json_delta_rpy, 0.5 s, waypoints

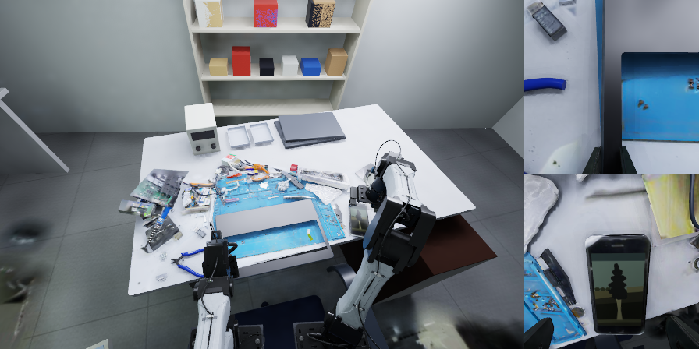R 382 -340 78, 9 2 -100, -25 -97 -4, 91. L 217 175 26, 54 10 -84, 17 -99 0, 16. Camera -42 64 806, 63 -4 -78, -4 -100 2

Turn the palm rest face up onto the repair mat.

{"right": {"position": {"x": -10.2, "y": -3.6, "z": -32.0}, "rotation": {"roll": -1.2, "pitch": 4.6, "yaw": 2.0}, "grip": 1.00}, "left": {"position": {"x": -0.6, "y": -0.4, "z": -0.9}, "rotation": {"roll": -0.3, "pitch": -0.2, "yaw": 0.1}, "grip": 0.00}}
